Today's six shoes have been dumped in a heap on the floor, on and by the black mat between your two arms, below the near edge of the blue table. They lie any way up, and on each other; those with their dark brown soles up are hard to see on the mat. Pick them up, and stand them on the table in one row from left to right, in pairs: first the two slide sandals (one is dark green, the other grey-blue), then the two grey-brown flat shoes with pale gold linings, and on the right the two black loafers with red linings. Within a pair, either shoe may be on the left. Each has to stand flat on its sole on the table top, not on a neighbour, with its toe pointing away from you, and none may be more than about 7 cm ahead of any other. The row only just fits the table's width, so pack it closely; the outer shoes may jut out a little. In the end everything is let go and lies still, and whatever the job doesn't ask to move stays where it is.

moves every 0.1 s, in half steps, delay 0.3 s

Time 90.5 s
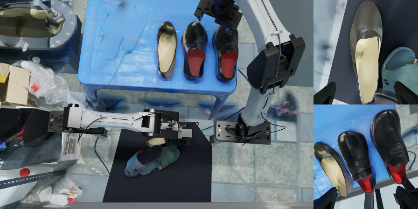C579 R545698357500600500590500457092 L515837274499600503535503407092

L496504499
hold
hold
hold
hold
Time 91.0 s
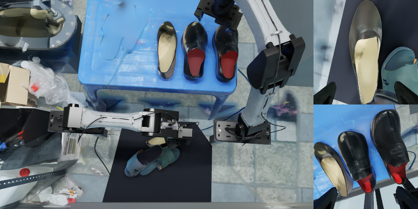C579 R545698357500600500590500457092 L515838274498600501535502406092

hold
L499514504498500498500
L501530506
L496546507
L499552504498500498500
L502552500
L502548500
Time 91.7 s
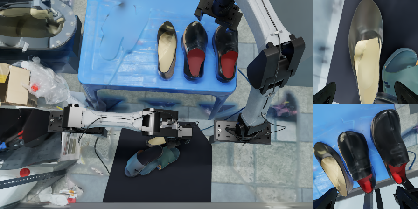C579 R545698357500600500590500457092 L515842275499600500535501406092

L504530499
L504526499
L506524499
L506526499
L500522500
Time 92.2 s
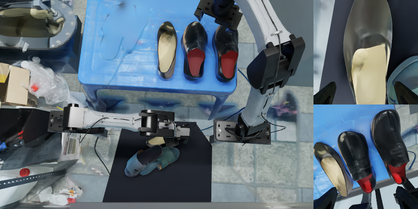C579 R545698357500600500590500457092 L515852275500600500535500406092

L498520500
L502516498
L504516499
L504514499
L502512498
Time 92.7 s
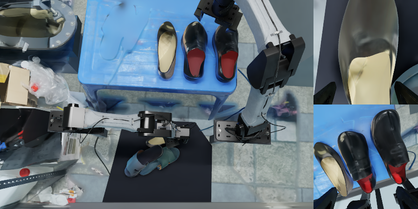C579 R545698357500600500590500457092 L515857275500600500535500406092

L500508500
hold
hold
L504498499
hold
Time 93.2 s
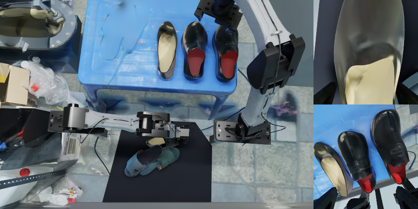C579 R545698357500600500590500457092 L515859275500600500535500406092

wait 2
L502500500500500498460
L502500498500500498460
L498500500500500500460
L498500500500500500460
L498500500500500500460
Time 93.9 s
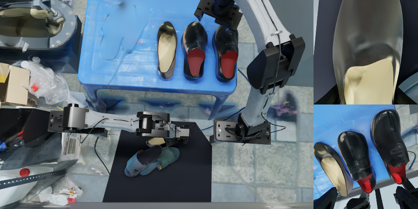C579 R545698357500600500590500457092 L515859275500600500535500406064

L498500500500500500460
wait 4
L515454499500500498490
L533408500501500494490
L541374500501500494490
L572354498501500486490
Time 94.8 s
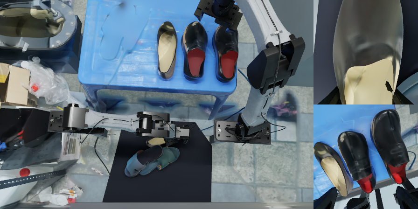C579 R545698357500600500590500457092 L514859275500600500535500406064

L580344496504496482490
L569344492505490485490
L553342492506486491490
L538344493506482493490
L528342493507480495490
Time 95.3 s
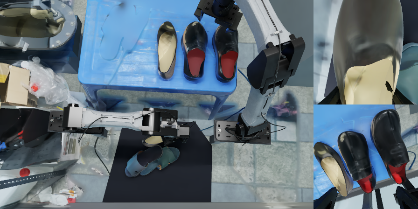C579 R545698357500600500590500457092 L513836275497600500536501407064

L524342495507480495490
L521344496507478493490
L521344496508478491490
L515344499508478491490
L510344500506480491490
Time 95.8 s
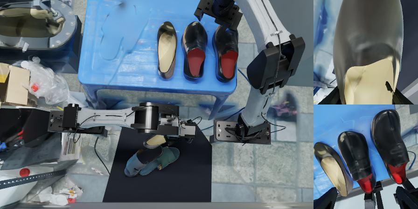C579 R545698357500600500590500457092 L513808274495600501545503411064

L510348502506480491490
L507354504506480491490
L507358507506478491490
L504360511506478491490
L503358517506478491490
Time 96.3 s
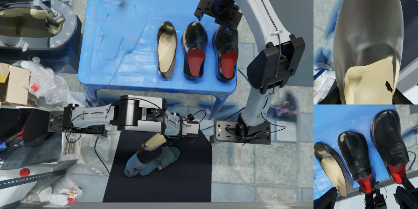C579 R545698357500600500590500457092 L511780274494600502555505416064

L502356519506478489490
L499356524507478487490
L500356533505476487490
L499356545507474485490
L502354551508474483490
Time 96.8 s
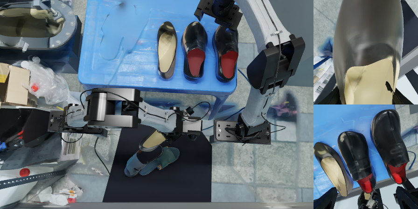C579 R545698357500600500590500457092 L508754275493600502563506422064

L510350561508472479490
L512346572509472477490
L507356587509470477490
L501366596508470479490
L494380609508470481490
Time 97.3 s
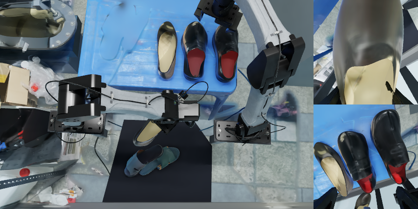C579 R545698357500600500590500457092 L502729284492600502574507433064

L491390616508474481490
L490408608509478484490
L491420596509484486490
L491428586507486487490
L498442561506492489490
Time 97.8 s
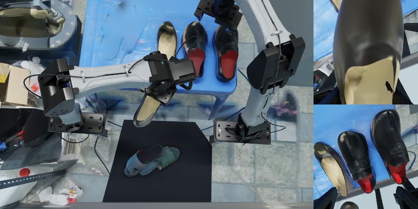C579 R545698357500600500590500457092 L498711305496600502588504453064

L497452563506492489490
L492458568504490493490
L487458585504484493490
L493466564504488493490
L494472562501490494490
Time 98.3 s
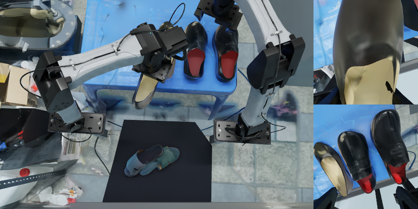C579 R545698357500600500590500457092 L495704319499600503593502462063

L490474567501488494490
L487476585501484494490
L491478564501488494490
L494484562501488494490
L490490567499486494490
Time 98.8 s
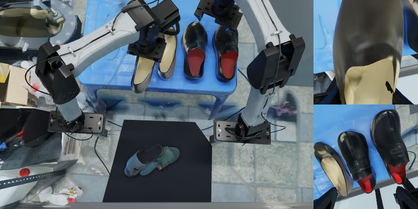C579 R545698357500600500590500457092 L490702336499600502597501476063

L485496583499480494490
L490494561499486494490
L495506546499488496490
L503512537499490494490
L502520539499488494490
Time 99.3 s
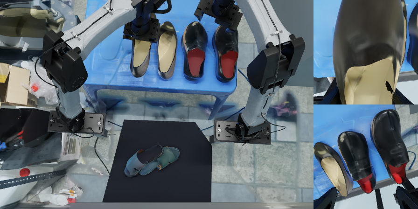C579 R545698357500600500590500457092 L487705348499600499599500487063

L503512535501490494490
L506512522503494495490
L508512512503496495490
L505516505
L498518498
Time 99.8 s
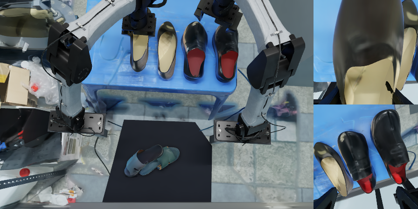C579 R545698357500600500590500457092 L486710354501600498600499492063

L500514500
L500514500
L500514500
L500514500
L500508500
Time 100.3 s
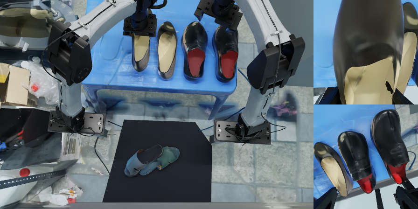C579 R545698357500600500590500457092 L486714354501600498600499492063

hold
hold
hold
hold
L500518502
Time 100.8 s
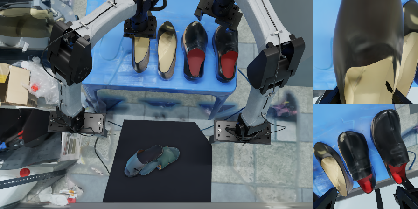C579 R545698357500600500590500457092 L486716354501600498600499492063

L496538501497496495490
L492556498496496497490
L495560497
L497544495
L499540496
L500536498
L500536498
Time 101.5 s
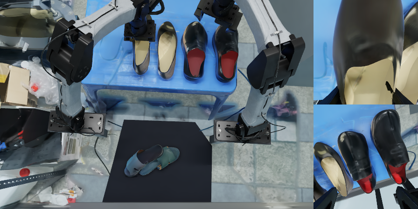C579 R545698357500600500590500457092 L486726354503600498600496494063

L497532495
L499522496
L500516498
L500516500
L500520498
